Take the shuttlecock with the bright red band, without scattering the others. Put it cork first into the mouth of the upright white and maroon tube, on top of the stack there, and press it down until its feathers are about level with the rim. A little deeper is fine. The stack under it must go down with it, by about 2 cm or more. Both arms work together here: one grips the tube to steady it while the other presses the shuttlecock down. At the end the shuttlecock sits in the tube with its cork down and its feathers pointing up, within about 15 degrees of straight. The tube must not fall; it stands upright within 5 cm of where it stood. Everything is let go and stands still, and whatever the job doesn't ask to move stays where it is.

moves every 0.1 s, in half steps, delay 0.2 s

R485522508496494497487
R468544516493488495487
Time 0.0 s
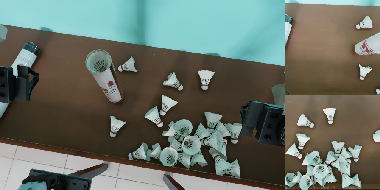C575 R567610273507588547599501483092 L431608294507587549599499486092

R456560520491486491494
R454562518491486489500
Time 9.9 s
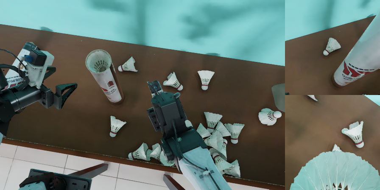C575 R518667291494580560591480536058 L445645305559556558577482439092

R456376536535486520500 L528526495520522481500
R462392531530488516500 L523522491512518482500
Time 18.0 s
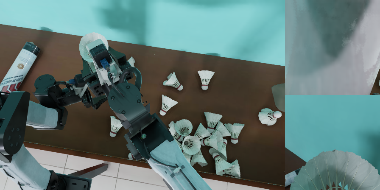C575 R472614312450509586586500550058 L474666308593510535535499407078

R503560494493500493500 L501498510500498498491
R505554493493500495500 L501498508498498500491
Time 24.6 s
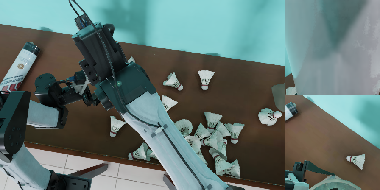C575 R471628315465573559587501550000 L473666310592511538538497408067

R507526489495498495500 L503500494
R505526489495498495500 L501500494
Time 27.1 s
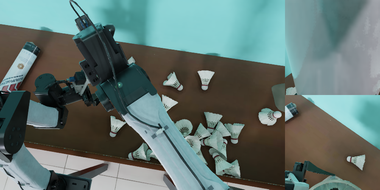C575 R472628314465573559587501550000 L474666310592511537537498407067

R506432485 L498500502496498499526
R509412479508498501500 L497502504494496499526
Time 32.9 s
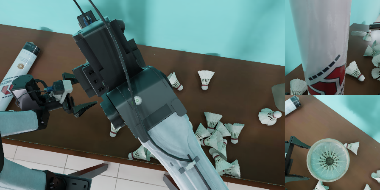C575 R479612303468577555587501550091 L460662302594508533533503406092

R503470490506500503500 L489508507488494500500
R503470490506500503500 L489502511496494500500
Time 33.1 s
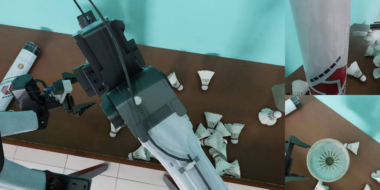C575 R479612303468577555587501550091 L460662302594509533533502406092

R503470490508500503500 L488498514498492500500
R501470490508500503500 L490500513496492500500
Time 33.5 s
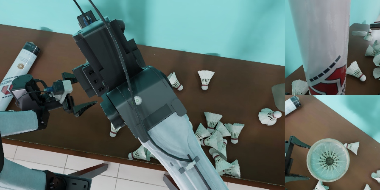C575 R479612303468577555587501550091 L460662302594508533533504406092

R503470490506500503500 L489508507488494500500
R503470490508500503500 L489506509490492499500
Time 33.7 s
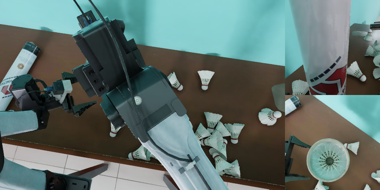C575 R479612303468577555587501550091 L460662302594509533533503406092

R503470490508500503500 L489502511494492501500
R503470490506500503500 L489502511494494501500
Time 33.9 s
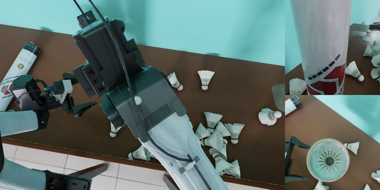C575 R479612303468577555587501550091 L461662302594509533533501406092

R503470490506500503500 L489506507490494499500
R503470490506500503500 L489504509492492499500
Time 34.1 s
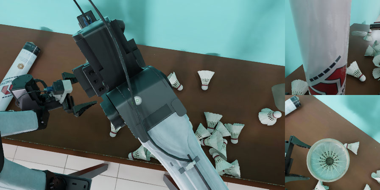C575 R479612303468577555587501550091 L460662302594509533533501406092

R503470490508500503500 L489502511494492501500
R503470490508500503500 L489506509490492499500
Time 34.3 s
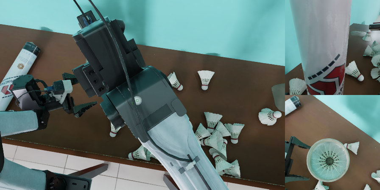C575 R479612303468577555587501550091 L461662302594509533533501406092

R503470490506500503500 L491508507488494498500
R503470490506500503500 L491508507488494500500
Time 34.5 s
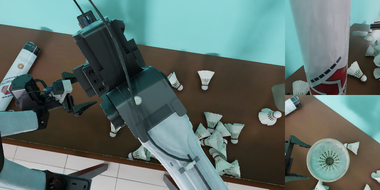C575 R479612303468577555587501550091 L460662302594508533533504406092

R503470490506500503500 L489508507488492500500
R503470490508500503500 L489506507490494499500
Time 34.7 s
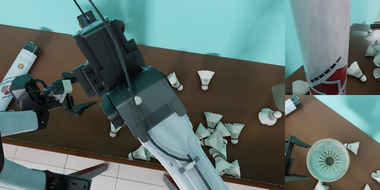C575 R479612303468577555587501550091 L460662302594509533533503406092

R501470490508500503500 L489504509492494499500
R503470490506500503500 L489504509494494501500
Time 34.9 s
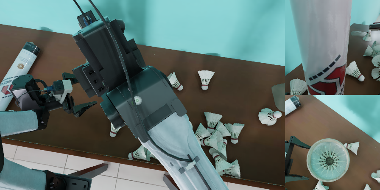C575 R479612303468577555587501550091 L460662302594509533533501406092

R503470490506500503500 L489504511494494501500
R503470490506500503500 L489502511494494501500
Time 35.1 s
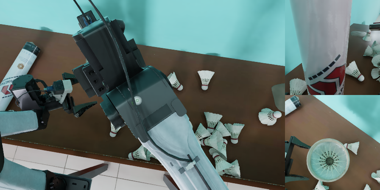C575 R479612303468577555587501550091 L461662302594509533533501406092

R503470490508500503500 L489502511494492501500
R503470490508500503500 L489502511494492501500
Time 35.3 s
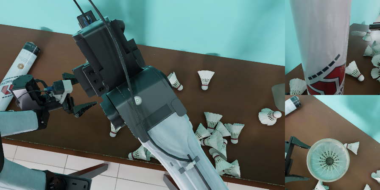C575 R479612303468577555587501550091 L461663302594509533533500406092

R503470490506498503500 L489502511494492499500
R503470490506500503500 L489504509490492499500
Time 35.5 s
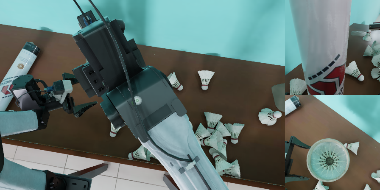C575 R479612303468577555587501550091 L460662302594509533533502406092

R503470490506500503500 L491510505484494498500
R503470492508500503500 L491512505484494498500
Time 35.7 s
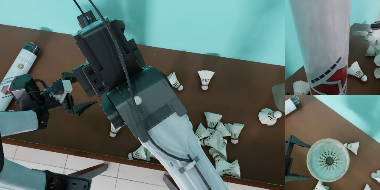C575 R479612303468577555587501550091 L460661302594508533533505406092

R503470490508500503500 L489506509492494501500
R503470490506500503500 L489502511494494501500
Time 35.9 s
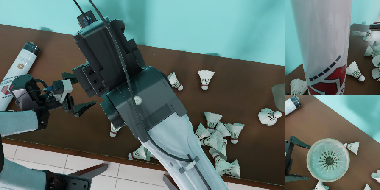C575 R479612303468577555587501550091 L461662302594509533533500406092

R503470490506500503500 L489502511496492500500
R503470490506500503500 L490500513496492500500
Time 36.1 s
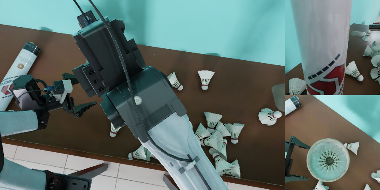C575 R479612303468577555587501550091 L461663301594509533533499406092

R503470490506500503500 L489504509492492499500
R503470490508500503500 L491510505486494498500
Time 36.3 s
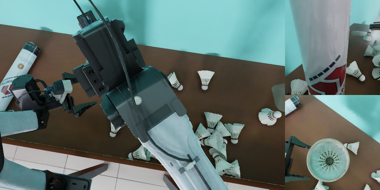C575 R479612303468577555587501550091 L460662302594508533533504406092

R503470490508500503500 L491510505486494498500
R503470490506500503500 L491510505488494500500
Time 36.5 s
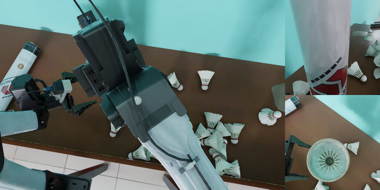C575 R479612303468577555587501550091 L460662302594508533533504406092

R503470490506500503500 L489508507490494499500
R503470490506500503500 L489506509492494499500
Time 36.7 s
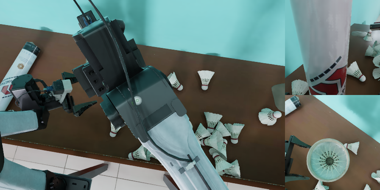C575 R479612303468577555587501550091 L460662302594509533533501406092

R503470490508500503500 L489504509494492501500
R503470490508500503500 L489504509492494501500
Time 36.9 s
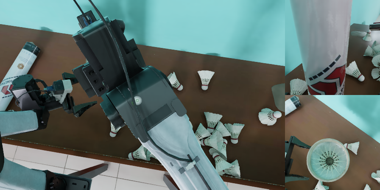C575 R479612303468577555587501550091 L460662302594509533533501406092

R503470490506500503500 L489506509492494499500
R503470490506500503500 L489504511494494501500
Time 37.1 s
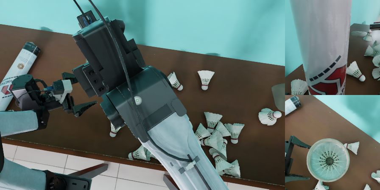C575 R479612303468577555587501550091 L461662302594509533533500406092

R503470490506500503500 L489502511494492501500
R503470490508500503500 L489504509492492499500
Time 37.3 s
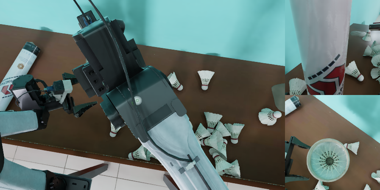C575 R479612303468577555587501550091 L461662302594509533533501406092

R503470490508500503500 L489504509492492499500
R503470490506500503500 L491508507488494500500
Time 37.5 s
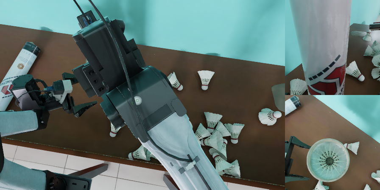C575 R479612303468577555587501550091 L460662302594508533533504406092

R503470490506500503500 L491510505486494498500
R503470490506500503500 L489508507490494499500
